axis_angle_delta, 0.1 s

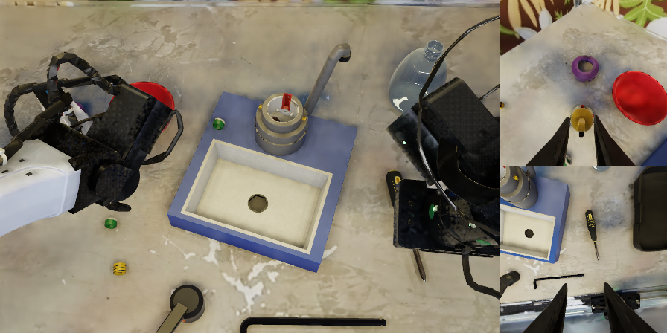R 206 -197 188, 29 -4 -96, -10 -99 1, 48. L 357 234 87, 56 44 -70, 62 -79 0, 33. Camera 4 0 696, 48 0 -88, 0 -100 0

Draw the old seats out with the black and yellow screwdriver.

right position: 3.2 -0.6 -2.5; rotation: 0.06 0.89 0.46 8.7; gripper: 4.8
left position: 0.0 0.0 0.0; rotation: -0.17 -0.98 0.12 0.1; gripper: 3.4
